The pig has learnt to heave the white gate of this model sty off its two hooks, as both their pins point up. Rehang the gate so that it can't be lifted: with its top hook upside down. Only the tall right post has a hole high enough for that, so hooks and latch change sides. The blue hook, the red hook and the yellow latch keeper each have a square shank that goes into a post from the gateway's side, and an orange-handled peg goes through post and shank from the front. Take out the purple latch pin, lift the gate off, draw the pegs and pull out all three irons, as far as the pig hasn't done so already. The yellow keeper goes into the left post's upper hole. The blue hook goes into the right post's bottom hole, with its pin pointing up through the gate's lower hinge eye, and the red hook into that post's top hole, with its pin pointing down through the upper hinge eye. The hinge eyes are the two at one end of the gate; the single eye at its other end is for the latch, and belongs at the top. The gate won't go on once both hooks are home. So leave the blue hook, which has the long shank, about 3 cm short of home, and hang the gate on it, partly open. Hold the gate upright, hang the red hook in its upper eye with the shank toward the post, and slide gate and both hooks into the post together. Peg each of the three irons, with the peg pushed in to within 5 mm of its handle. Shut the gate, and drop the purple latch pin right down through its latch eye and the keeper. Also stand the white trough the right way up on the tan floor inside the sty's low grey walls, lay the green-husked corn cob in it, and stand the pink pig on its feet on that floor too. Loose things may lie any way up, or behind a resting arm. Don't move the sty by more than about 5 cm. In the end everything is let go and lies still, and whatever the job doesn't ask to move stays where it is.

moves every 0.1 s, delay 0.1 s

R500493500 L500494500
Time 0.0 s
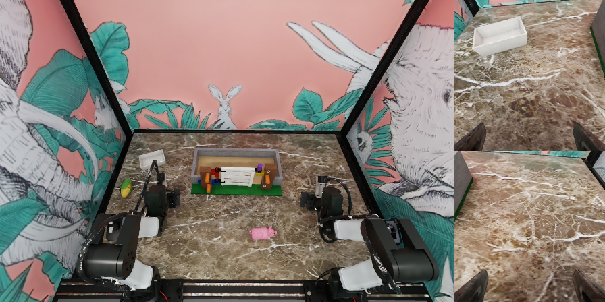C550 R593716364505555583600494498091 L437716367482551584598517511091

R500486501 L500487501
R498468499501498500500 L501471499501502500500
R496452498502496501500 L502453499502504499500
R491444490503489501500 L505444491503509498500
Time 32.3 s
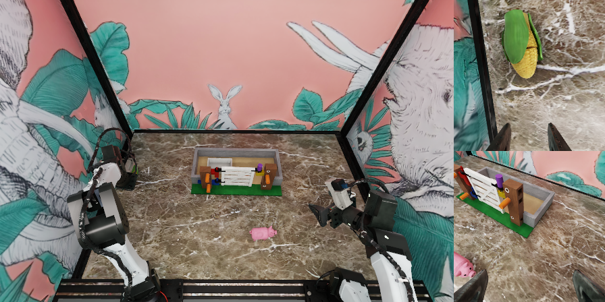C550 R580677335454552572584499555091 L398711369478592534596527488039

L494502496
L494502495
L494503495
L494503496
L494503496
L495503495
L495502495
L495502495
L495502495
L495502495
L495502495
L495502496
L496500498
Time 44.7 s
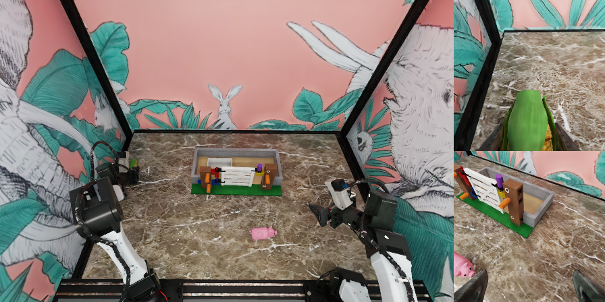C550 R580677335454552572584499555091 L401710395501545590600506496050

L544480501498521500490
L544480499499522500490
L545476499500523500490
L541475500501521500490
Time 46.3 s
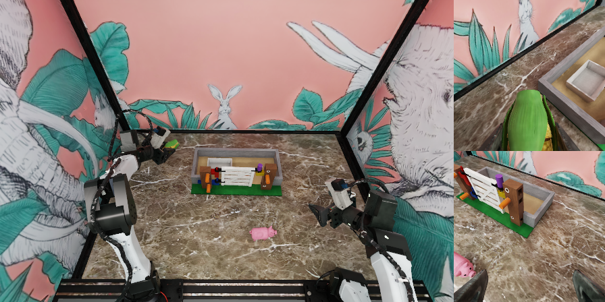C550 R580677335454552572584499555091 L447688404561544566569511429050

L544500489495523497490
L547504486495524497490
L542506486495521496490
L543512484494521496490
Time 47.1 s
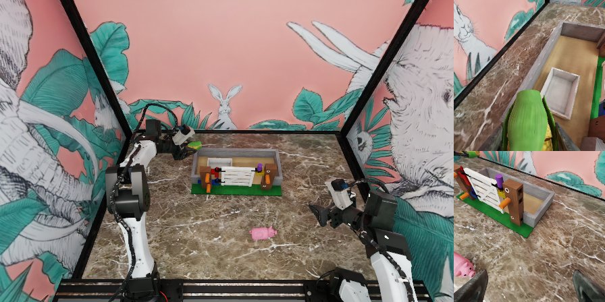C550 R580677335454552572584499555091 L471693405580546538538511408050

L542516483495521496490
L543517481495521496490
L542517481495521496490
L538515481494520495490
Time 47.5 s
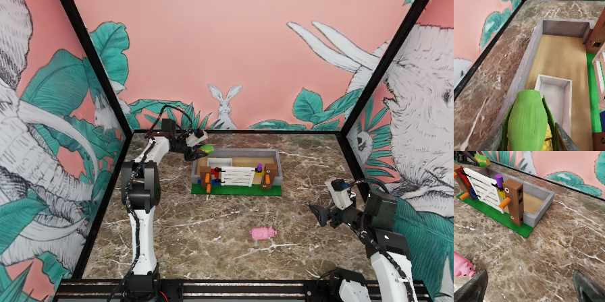C550 R580677335454552572584499555091 L484699405585547523519513403050

L532516480493518495490
L526515479492515495490
L521513478492512495490
L515509480492509495490
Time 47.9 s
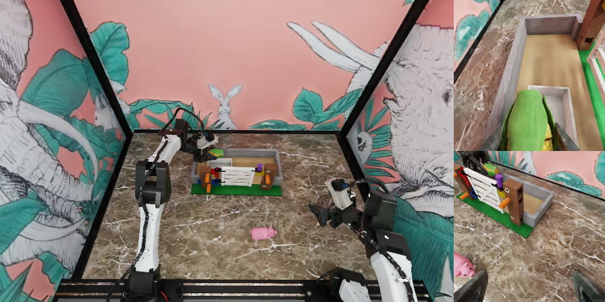C550 R580677335454552572584499555091 L492705404587548511505513401050

L511507481492507495490
L508506484493506495490
L506506485493505495490
L506507485493504494490
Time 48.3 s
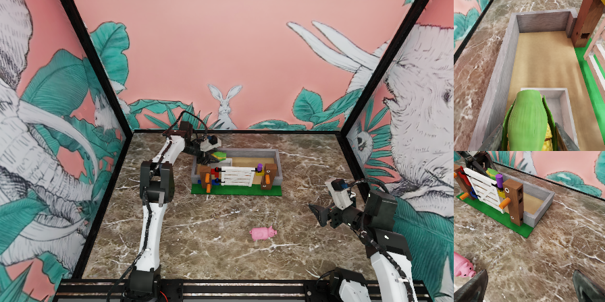C550 R580677335454552572584499555091 L494708403587548507501513401050

L506506485493504494490
L506507485493504494490
L505510485493503495490
L505509485492503495490
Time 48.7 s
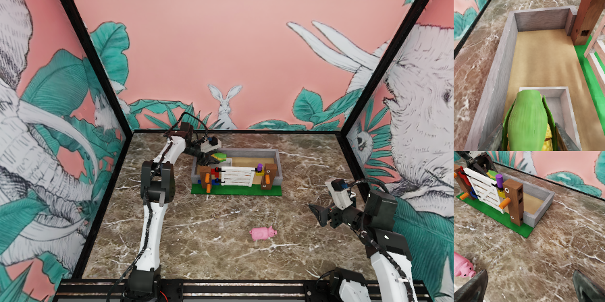C550 R580677335454552572584499555091 L495710403588548506500513401050

L505506485493503495490
L504504485492503495490
L504504485492503495490
L504503485492503495490
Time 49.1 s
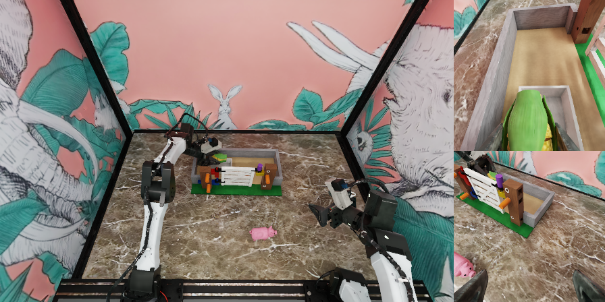C550 R580677335454552572584499555091 L495711403588548506500513401050

L504502485492503495490
L504500485493502495490
L504499486493502495490
L504500485492502495490
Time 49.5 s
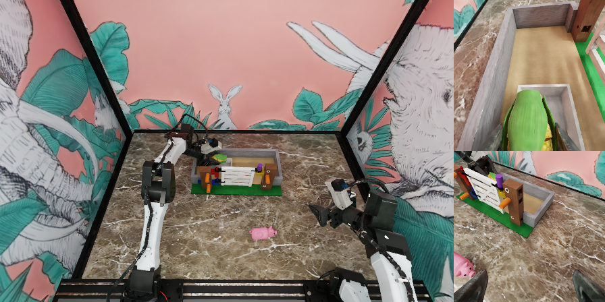C550 R580677335454552572584499555091 L495712403588548506500513401050

L504498485492502495490
L504498485492502495490
L504498485492502495490
L504498485492502495490
L504497485493502495490
L503498486493502495490
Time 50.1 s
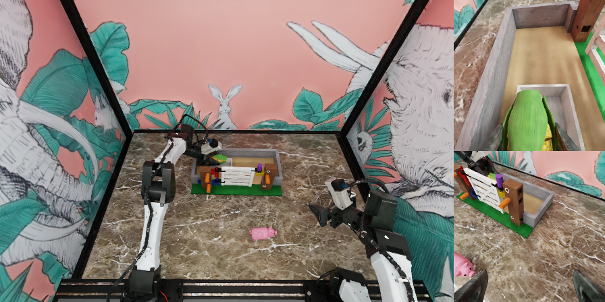C550 R580677335454552572584499555091 L495713402588547505499511401050

L502497489494502497490
L502494493496501497490
L502495494497501498490
L502495495498501498490
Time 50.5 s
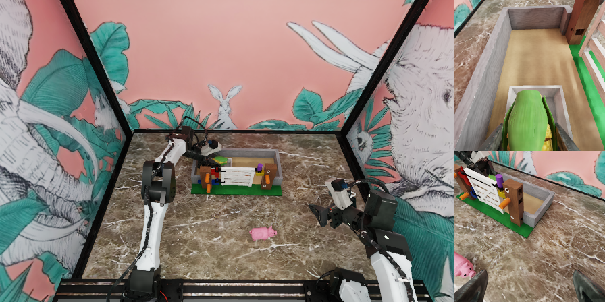C550 R580677335454552572584499555091 L496713400589546503499508400050

L501495495498501498490
L501495496498501498490
L501495496498501498490
L501495496498501498490
L501495496498501498490
L501495496498501498490
L501495497
L501496498
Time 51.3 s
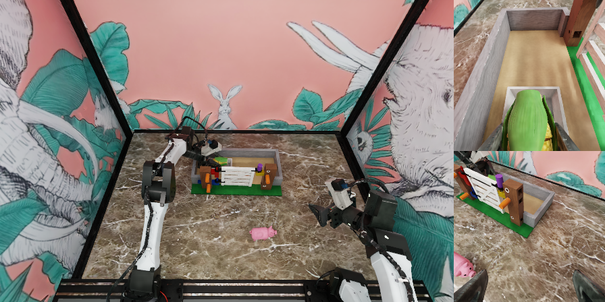C550 R580677335454552572584499555091 L496712399589545502499506400050

L500498499
hold
hold
hold
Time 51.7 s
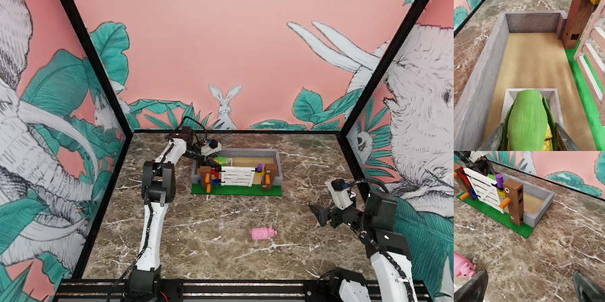C550 R580677335454552572584499555091 L496712399590544501498506400050

hold
R497503499500497500490 L500499501501500500516
R493506498499494499490 L500500501501500500516
R485512495498487498494 L500500501501500500514
R477519491497481497500
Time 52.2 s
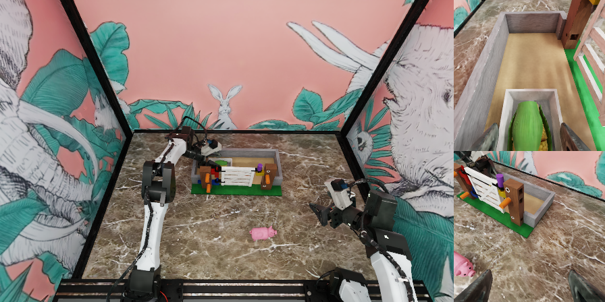C550 R579678335452552571582498557082 L496712399590544501498506400064

R470524487496476496500 L497497501
R467527484496474496500 L493495501
R466528483496472496500 L485488501
R467529482496472496500 L479483501499501500500
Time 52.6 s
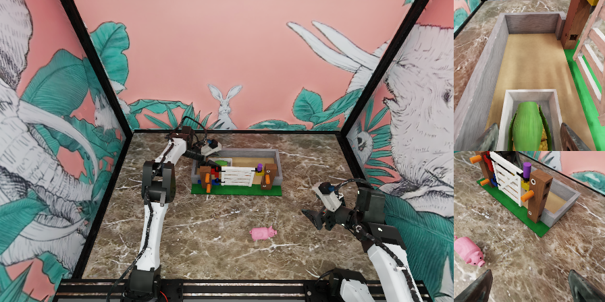C550 R571684332440557556566496575082 L496710399590544501497507400064

R467528481496472496500 L471478500498499500500
R467528480496472496500 L465479497496498501500
R470526480496474496500 L465480489493496502500
R473524481497475497500 L468474488494494503500
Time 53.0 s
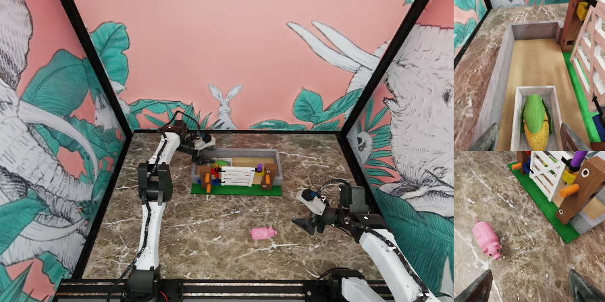C550 R562693329431563534542498591082 L487702401590544503499509400064

R478519484498480498500 L474473488495494504500
R479517485498481498500 L475461486498492505500
R479514486498482498500 L473453486500489506500
R479515487498481498500 L470453484499487507500
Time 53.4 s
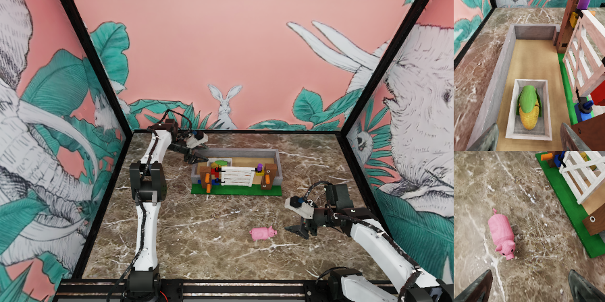C550 R556699325428567518524499597082 L481694396590544506504504400064

R485509491499486499500 L475466492501489507500
R486506493500487500500 L474473491500488507500
R484506494500486500500 L474480486498486507500
R480509492499484499500 L470477480497484508500
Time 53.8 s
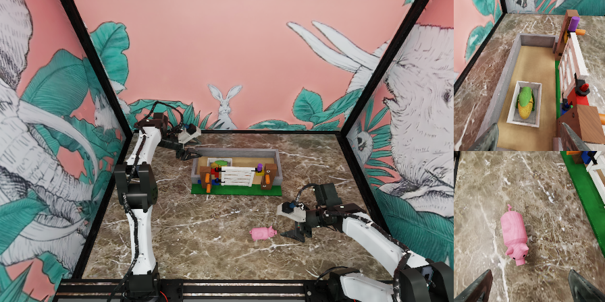C550 R552703323428569507510500600082 L476683392588546514514503401064

R484507493498487499500 L474476488501486508500
R485507493499489500500 L474473487503486508500
R485508494499490500500 L474478482501484507500
R482512493499489499500 L471481474499482507500
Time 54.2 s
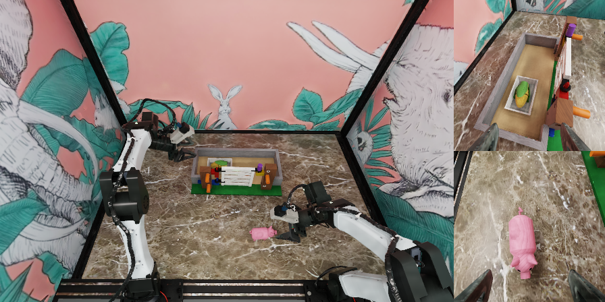C550 R547707321429570497497502600082 L470675385584549523525504403064

R487509494499492499500 L475484483500485507500
R490506497500495500500 L475484482502484507500
R493504499 L475488478501482506500
R492507498 L472492469499479506500
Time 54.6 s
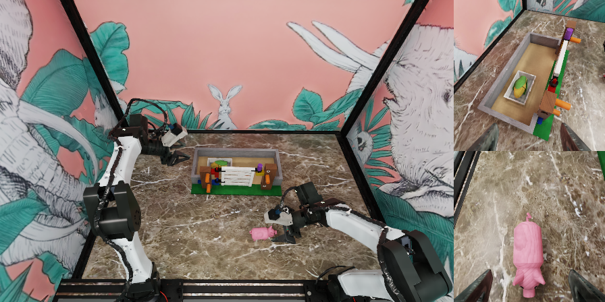C550 R543709321429570493491500600082 L465669376579551533537503407064

R495507496497498499500 L471489468501478506500
R498507495496499498500 L472490468502477506500
R501506495496500498500 L474496470501478505500
R501504495497500498500 L474504471501476504500
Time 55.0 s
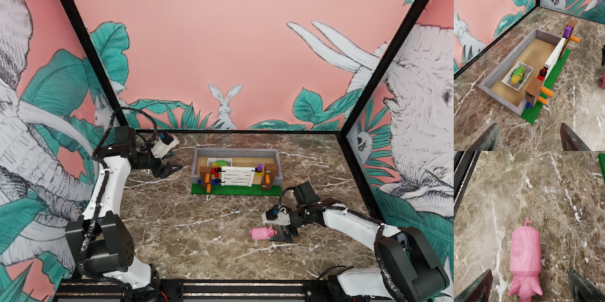C550 R542710321429570492489500599082 L460665363571552547553504415064

R501504495497500498500 L474508471501475503500
R501504495496500498500 L475511474501477503500
R501505495496500498500 L476512476503476503500
R501504495496500498500 L476515478504476502500
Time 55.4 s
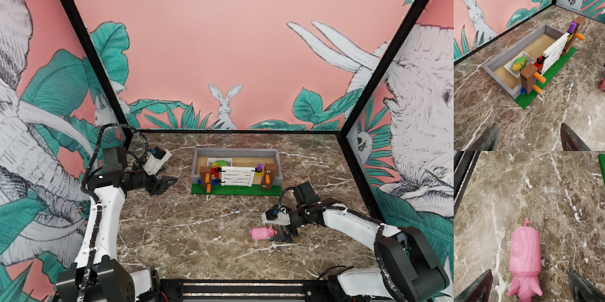C550 R542710321429570493489499599082 L456667351562551560568504426064

R501504495496500498500 L477518479503477502500
R501504495497500498500 L478516486503478502500
R501504495497500498500 L479515492504480502500
R501504495497500498500 L480516495503482501500
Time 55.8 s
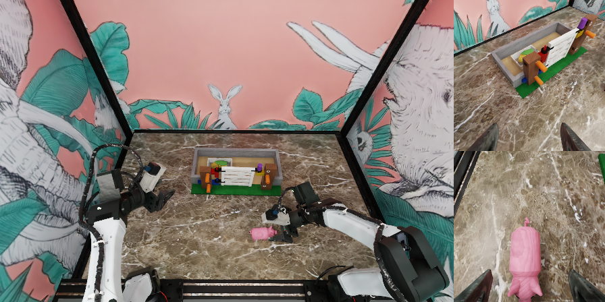C550 R542710321429570493489499599082 L453672342552550569579504438064

R501504495496500498500 L480514497503484502500
R501504494496500498500 L482510500503486502500
R502504495496500498500 L483509501503487503500
R502504495496500498500 L484508502503488503500
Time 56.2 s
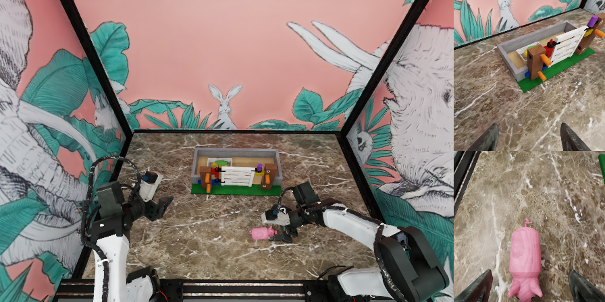C550 R541710321429570492489499599082 L452675339547548574584502445064

R502504495496501498500 L484509502503488503500
R502504495497500498500 L484509502503489503500
R502504495497500498500 L484509502503489503500
R502504495497500498500 L484507504502490503500
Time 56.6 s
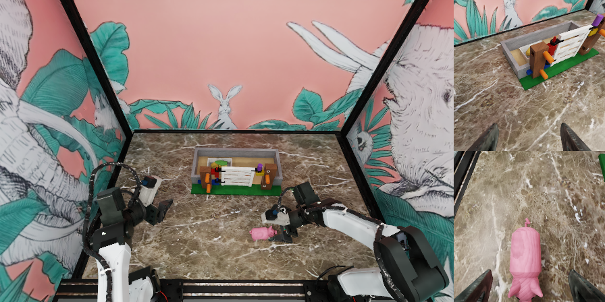C550 R541710321429570492489500599082 L451677337544547577586502449064

R502504495497500498500 L485505506502491503500
R502504495497500498500 L486503507502492504500
R502504495497500498500 L486503507502492504500
R502504495497500498500 L486504506502492504500
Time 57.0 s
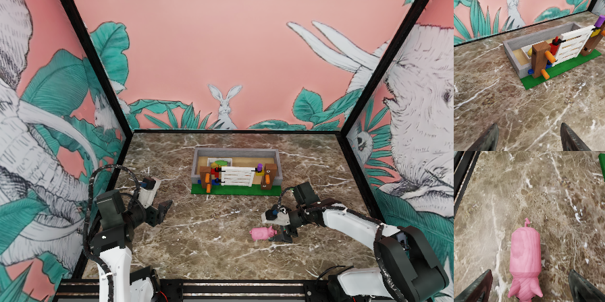C550 R542710321429570492489500599082 L451677337542547578587502451064

R502504495497500498500 L487503506502493504500
R501503496497500499500 L487503506502493504500
R501502497 L487503506502493504500
R501502498 L487503506502493504500
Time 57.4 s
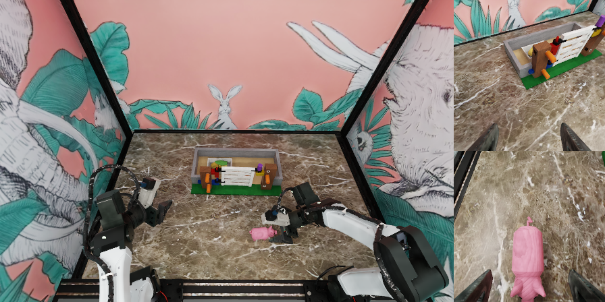C550 R542710320430571491489501599082 L451677337542547578587502451064

R501501498 L487503506502493504500
R501501498 L487503506502493504500
L487503506502493504500
L489502506502494503500
L492501505502496502500
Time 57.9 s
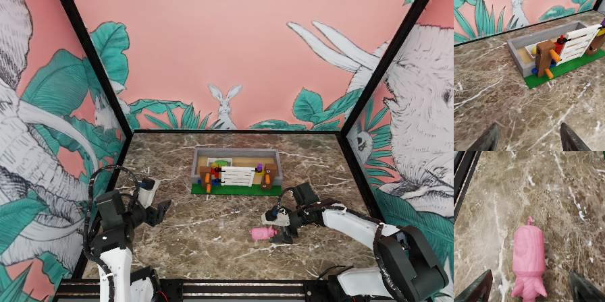C550 R542710320430571491489502599082 L449678338538547580589504455064

L495500503502498502500
L497500502
hold
hold
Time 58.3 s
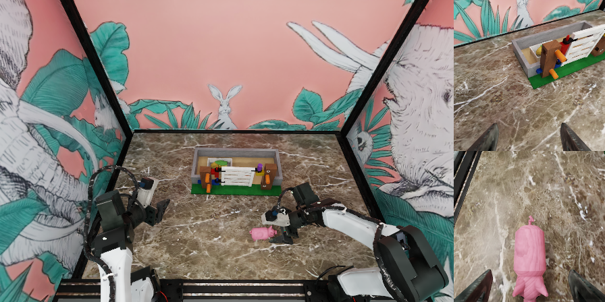C550 R542711320430571491489502599082 L448678339537546581590506456064

hold
R499501500
R498502500
R495503500500500499500
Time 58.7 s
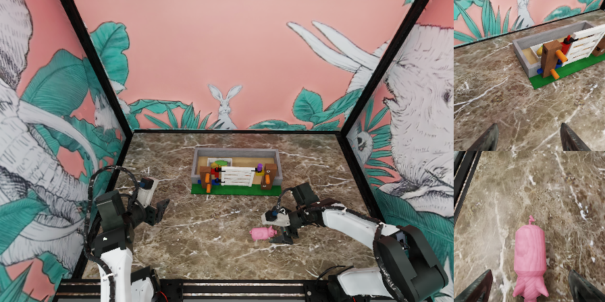C550 R542711320430571490489503599082 L447678339536546581590506456064

R493504500501500498500
R492504500
R493505502502500498500
R494506503502501497500
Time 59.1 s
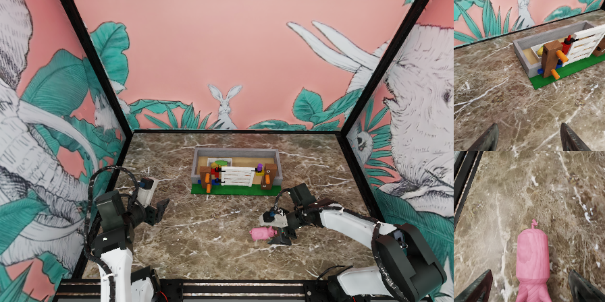C550 R540712319431571489488504599082 L447678339536546581590507456064

R494506502502500497500
R494507502502501498500
R494507503
R495507503
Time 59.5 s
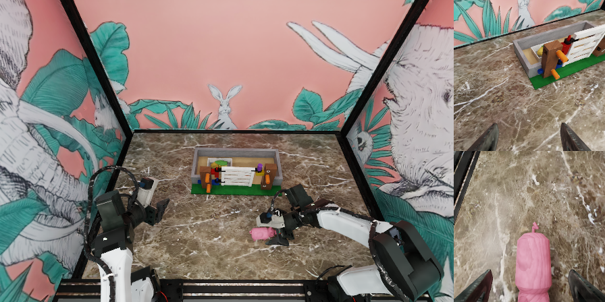C550 R538713319432573489488504599082 L447678339536546581590507456064

R494507503
R494507503
R494507502
R494507502
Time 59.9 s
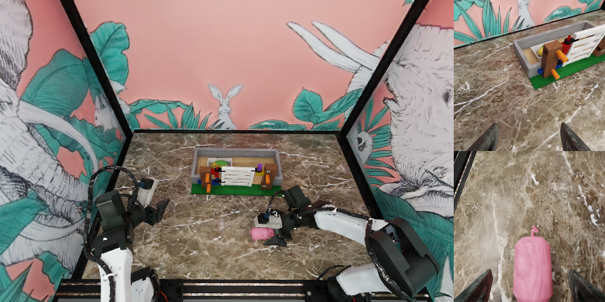C550 R537715319432573489488504599082 L447678339536546581590507456064

R493507502
R494506503
R495505503
R496504503
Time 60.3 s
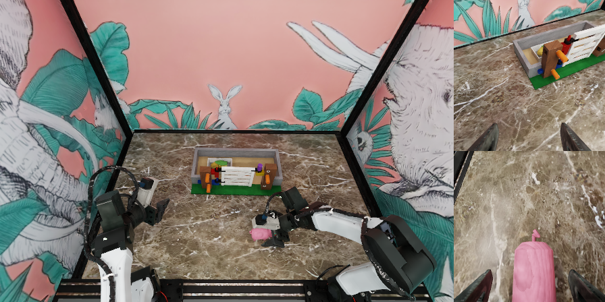C550 R535717319432573489489505599082 L447678339536546581590507456064

R497504502
R498503502
R498502502
R499502502
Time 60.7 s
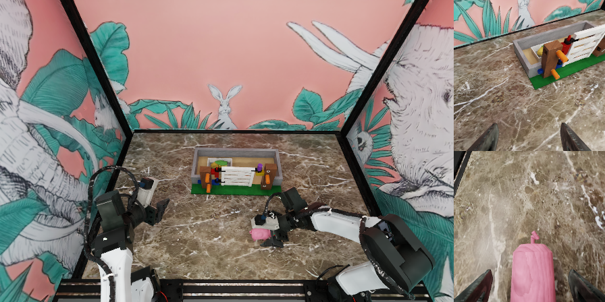C550 R535717319432573489489504599082 L447678339536546581590507456064

R499502502
R499502502
R499502502
R499502502
R499501502
R499501502
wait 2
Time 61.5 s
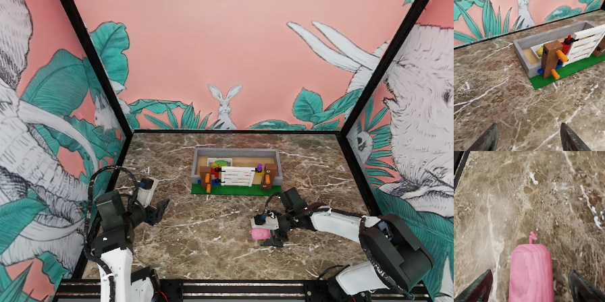C550 R535717319432573490489504599082 L447678339536546581590507456064

hold
hold
hold
hold
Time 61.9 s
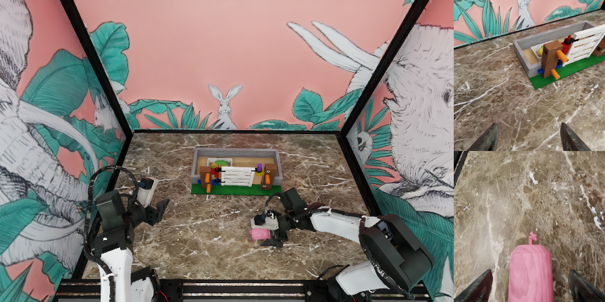C550 R535718319433573491489503599082 L447678339536546581590507457064

R500500500500499500460
R500500500500499500460
R500500499500499500460
R500500500500500500460
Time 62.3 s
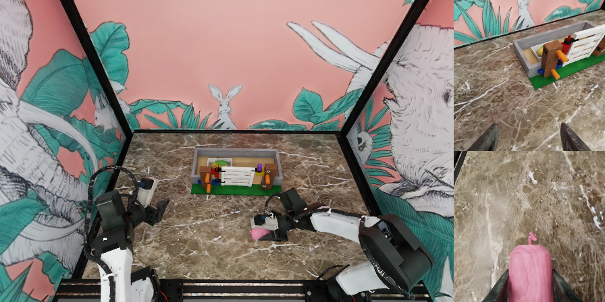C550 R535718319433573491489503599042 L447678339536546581590507457064

R500500500500500500460
R500500500500499500460
R500500500500499500460
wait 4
R500494500
R499489500
R500474502
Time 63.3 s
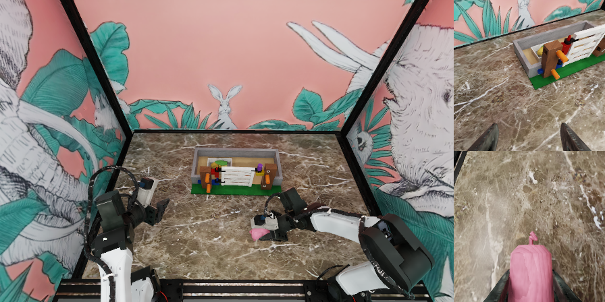C550 R535718319433574490489503599042 L447678339536546581590507457064

R499459505500501501490
R499441513501502504490
R500431517501503505490
R503427518498503506490
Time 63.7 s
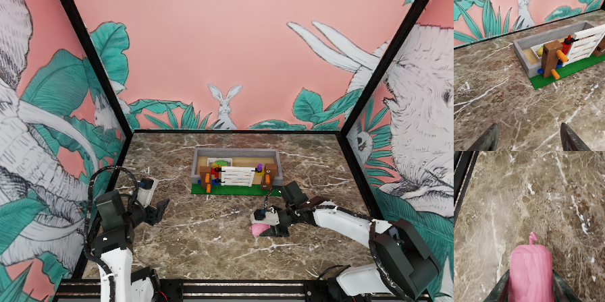C550 R534705323433573492490502599042 L447678339536546581590507457064

R505426516496503507490
R505424513494502508490
R505424511493502509490
R504432515493502508490
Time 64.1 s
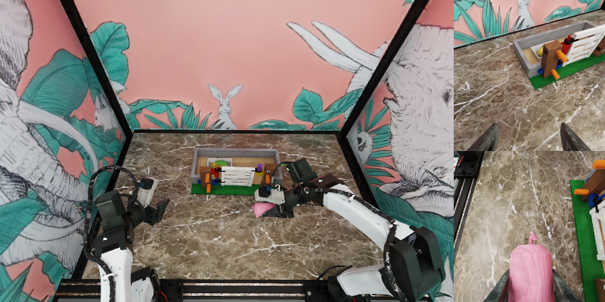C550 R535682332429570496495501600042 L447678339536546581590507457064

R504442519492503507490
R502462525492504504490
R501476529494504503490
R500485528495504502490
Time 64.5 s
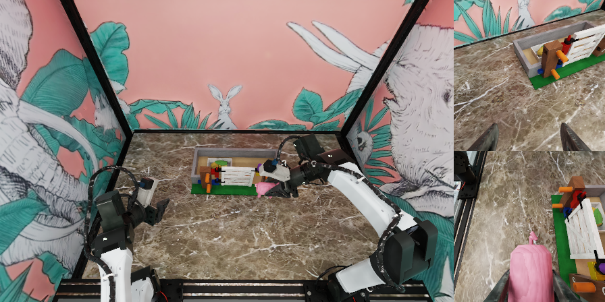C550 R535669343427568497500505600042 L447678339536546581590507457064

R500490531497505502490
R499490536499506502490
R499492541500507501490
R500492531500506501490
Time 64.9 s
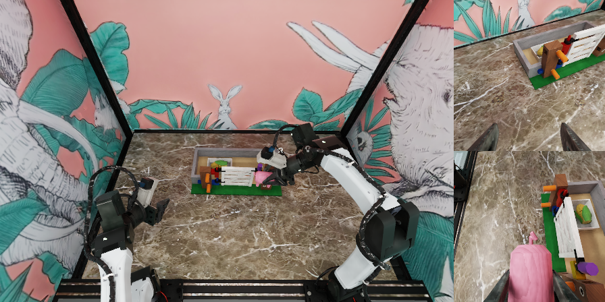C550 R535670354427569498504507600042 L447678339536546581590507456064

R502494532501506500490
R503494536501507499490
R502493545502508499490
R503495535502507499490
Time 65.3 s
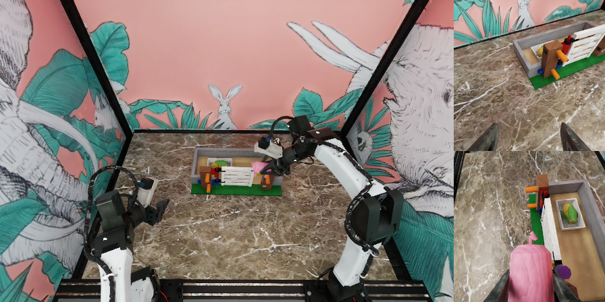C550 R534670365428569501508507599042 L447678339536546581590507456064

R505496533503508500490
R507494536504508501490
R506491542506508502490
R510489548511509505490
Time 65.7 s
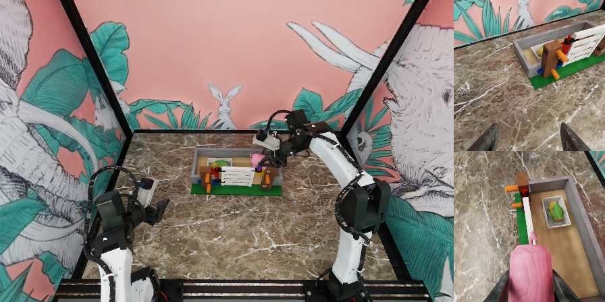C550 R534672375429570506514506599042 L447678339536546581590507456064

R512488548515509508490
R511486538514507508490
R509489540517505509490
R507493541518503510490
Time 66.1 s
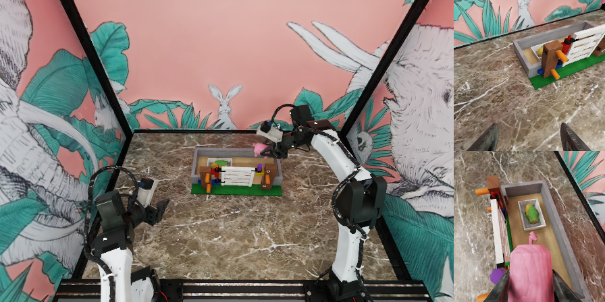C550 R538672387427566519522495598042 L447678339536546581590507456064

R500504541518499508490
R496513541517495506490
R493512533514494504490
R490515526510494502490
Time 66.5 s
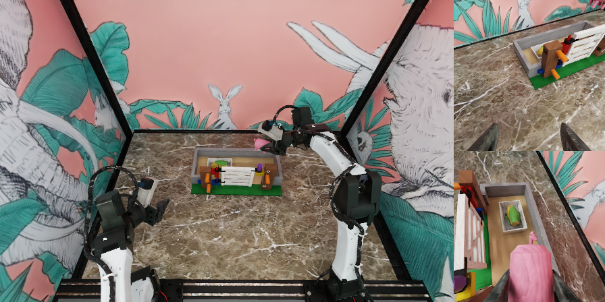C550 R538682397426562525521487597042 L447678339536546581590507456064

R488510522509494501490
R488503520509495501490
R487510514502498500490
R485518508495500499490
